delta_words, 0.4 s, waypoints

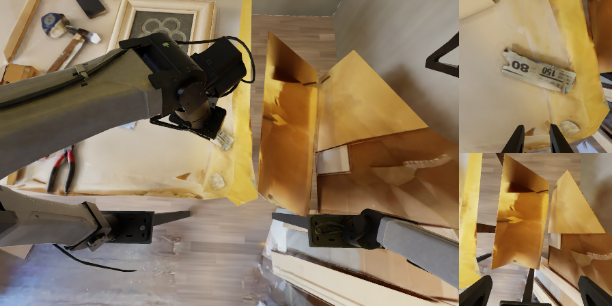R 350 247 210, -2 88 47, 100 1 1, 92. L -65 447 188, 1 99 14, 92 5 -38, 28. Camera 564, -1 97 26, 100 1 0

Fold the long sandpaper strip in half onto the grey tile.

L right 65 down 60 away 2 tipnear 2 cw 2 tipright 2 close 1
